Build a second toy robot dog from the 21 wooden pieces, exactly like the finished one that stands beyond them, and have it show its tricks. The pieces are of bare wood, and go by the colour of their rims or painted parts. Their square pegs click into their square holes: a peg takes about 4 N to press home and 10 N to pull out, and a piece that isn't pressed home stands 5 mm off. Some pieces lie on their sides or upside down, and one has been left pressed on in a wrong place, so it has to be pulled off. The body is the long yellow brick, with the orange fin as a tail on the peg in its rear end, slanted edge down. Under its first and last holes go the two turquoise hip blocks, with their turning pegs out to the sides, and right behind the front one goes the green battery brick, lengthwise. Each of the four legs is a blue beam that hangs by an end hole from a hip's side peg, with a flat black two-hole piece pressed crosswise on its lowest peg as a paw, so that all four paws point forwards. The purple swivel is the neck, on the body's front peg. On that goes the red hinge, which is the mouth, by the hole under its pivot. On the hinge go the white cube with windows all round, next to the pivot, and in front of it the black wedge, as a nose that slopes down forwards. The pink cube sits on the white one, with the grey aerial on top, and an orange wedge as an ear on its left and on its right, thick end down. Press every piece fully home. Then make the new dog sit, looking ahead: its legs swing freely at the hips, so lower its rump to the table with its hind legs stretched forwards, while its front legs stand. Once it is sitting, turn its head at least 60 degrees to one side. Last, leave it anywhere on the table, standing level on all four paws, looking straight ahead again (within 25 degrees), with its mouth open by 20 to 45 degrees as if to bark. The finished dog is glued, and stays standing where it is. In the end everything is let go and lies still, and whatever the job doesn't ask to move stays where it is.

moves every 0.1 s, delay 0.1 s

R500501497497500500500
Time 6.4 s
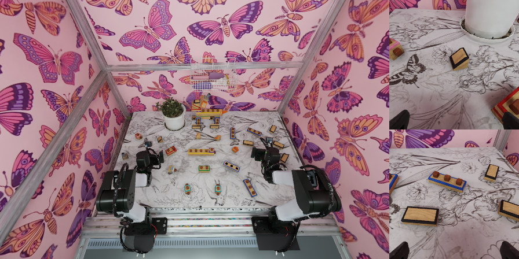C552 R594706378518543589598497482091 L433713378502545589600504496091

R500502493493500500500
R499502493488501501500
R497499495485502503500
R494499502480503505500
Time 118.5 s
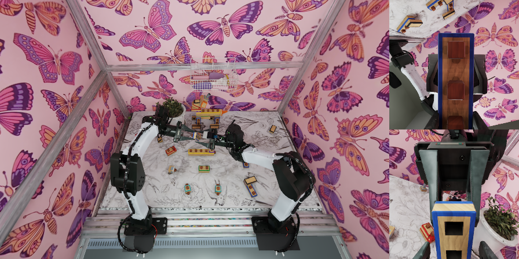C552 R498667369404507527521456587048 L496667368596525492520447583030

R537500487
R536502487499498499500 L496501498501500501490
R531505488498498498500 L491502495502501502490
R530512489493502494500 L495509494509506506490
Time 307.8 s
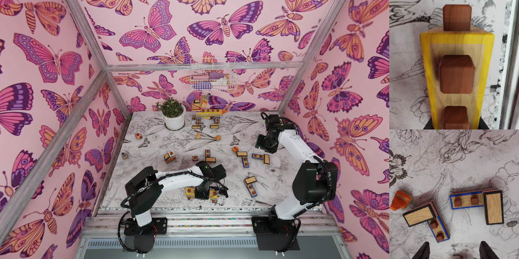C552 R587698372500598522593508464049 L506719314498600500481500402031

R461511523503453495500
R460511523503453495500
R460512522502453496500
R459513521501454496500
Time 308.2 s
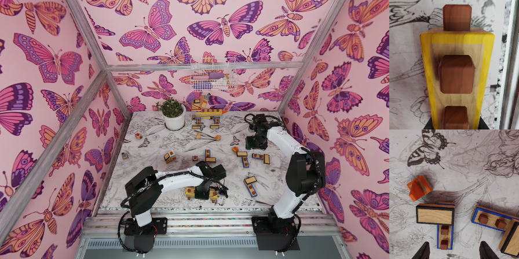C552 R574704378496598519600502508049 L506719314498600500481499402031

R463512520501459497500
R466510518501464497500
R475511514502474499500
R481513510501483500500
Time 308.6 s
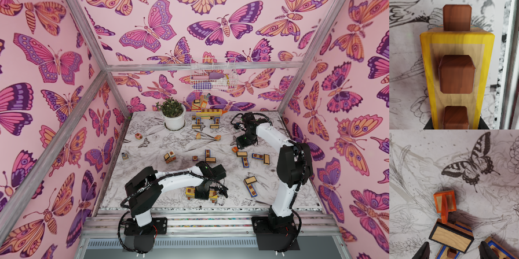C552 R562708384494598518590498544049 L506719313498600500481500402031

R488513504500490501500
R492513501499495501500
R493508500499496502500
R493506499499497502500
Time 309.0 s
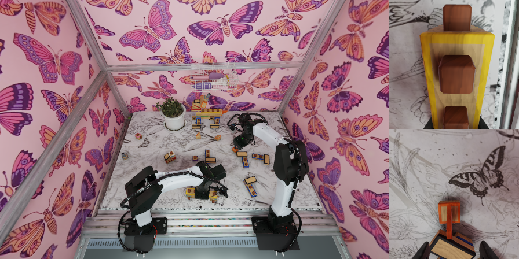C552 R560711386493598518585497552049 L506719313498600500481500402031

R494507497498497501500
R494507497498498501500
R494507497498498501500
R494507497498498501500
R495506497498498501500
R497504497
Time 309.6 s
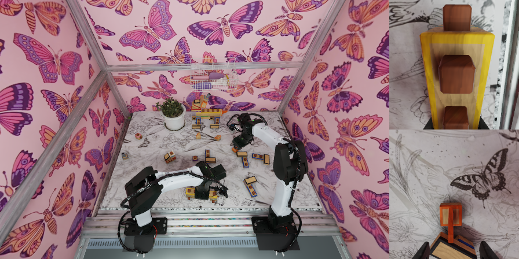C552 R559712386493598517585497553049 L506719313498600500481500402031

R498502498
R499501498
hold
hold
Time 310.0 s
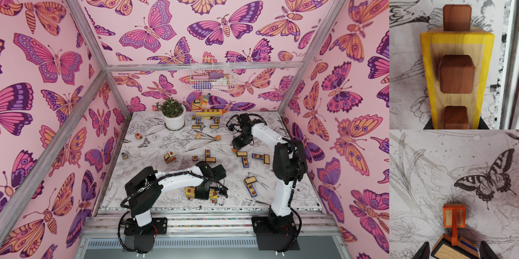C552 R558713386492598517584498554049 L506719313498600500481500402031

hold
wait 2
R499506505501500501500
R496512509503500501500
R496522510
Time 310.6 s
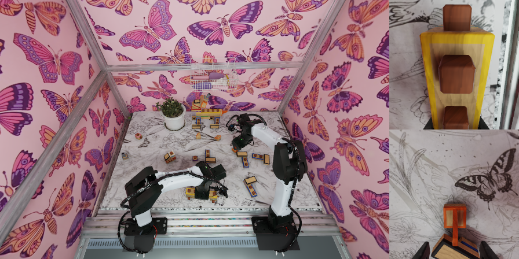C552 R558713386492598517584498554049 L506719313498600500481500402031

R496528509
R497527506501501500500
R498522505
R499514504501501500500
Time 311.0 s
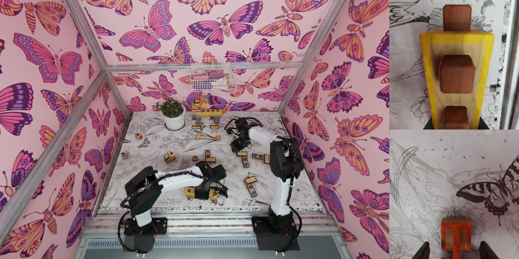C552 R557722386492598516584498555049 L506719313498600500481500402031

R499508503
R500504504
R500502502
R500501502
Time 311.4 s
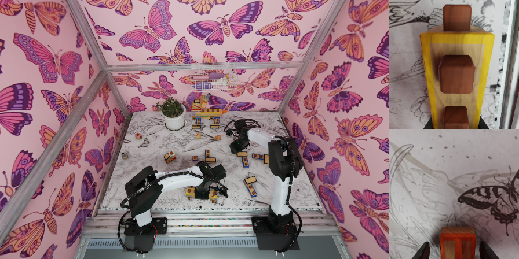C552 R556725387491598517584498555049 L506719313498600500481500402031

hold
hold
hold
hold
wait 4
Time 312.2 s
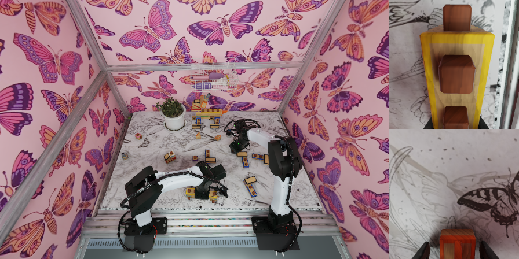C552 R556725387491598517584498554049 L506719313498600500481500402031

R501500501499500500460
R501500500499500500460
R501499501499500500469
R501499501500500500470
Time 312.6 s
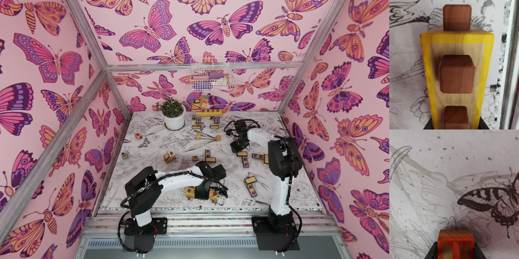C552 R556726387491598517584498554030 L506719313498600500481500402031

R501499501500500500470
R501499501500500500470
R500491496498501500490 L497491501501498501490
R500483492495502501490 L494481502502497503490
R492468487493508508490 L496467512511490500490
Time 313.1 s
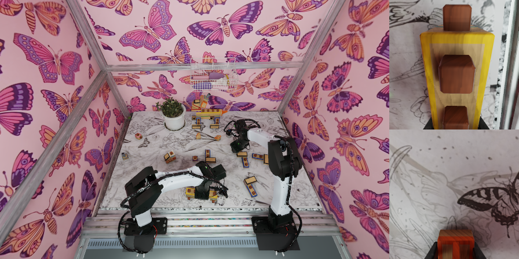C552 R556725387492598516584499554030 L506719313498600500481500402031

R483457483492514515490 L498453523521484497490
R473445474488522524490 L498439533533476492490
R466433468486527531490 L498431539541472489490
R463423464484530534490 L496430542545469488490
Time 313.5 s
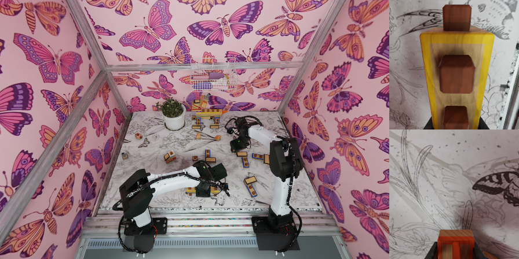C552 R553718382481598507590514541030 L508710319503598517493518402031

R462421461482530534490 L494431544546467488490
R465421459478529533490 L493432543546467487490
R467422457475528533490 L493429542546468486490
R470421455473526532490 L494431538542472486490
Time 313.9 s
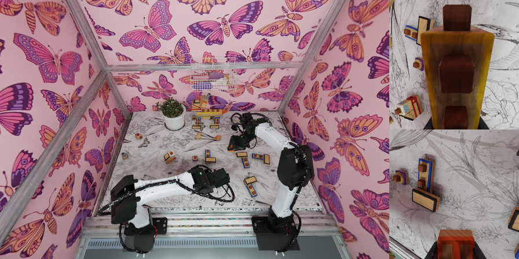C552 R544699372454589499589545510030 L508697328504584554518552417031

R473419453471525532490 L494433534539475487490
R476417452470522531490 L494443527532480489490
R479418452470520530490 L495452521526484492490
R482427458475516526490 L495463516519488495490
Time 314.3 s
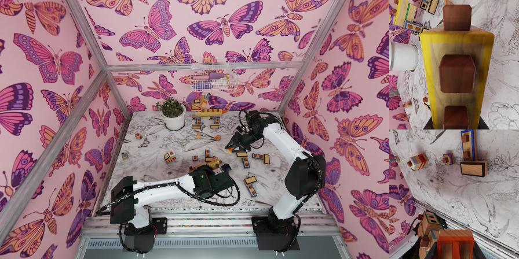C552 R538681360431572491571565474030 L509685335500566575538570439031

R485435464480513522490 L496470513515491497490
R484458474489508515490 L496475510512493498490
R484478482496504510490 L496477508510494499490
R485491484498500506490 L495477507509494499490
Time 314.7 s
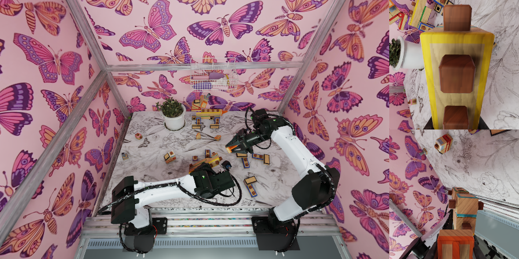C552 R535667351419558490555569453031 L509682337498560580542573446031

R489495487500498504490 L495477507509495499490
R493492492502499504490 L495477506509495500490
R496492493503499504490 L494481506508496500490
R497492494503499504490 L494486504506496501490
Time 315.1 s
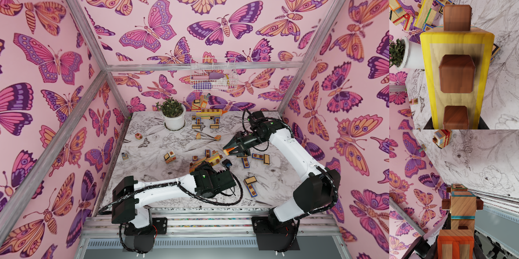C552 R532668348419557488554568450031 L509679338498558582545573449031

R498491493504499504490 L494493503504497502490
R498490493504499504490 L495496502503498502490
R498490493504498504490 L498499501
R498490494503498504490
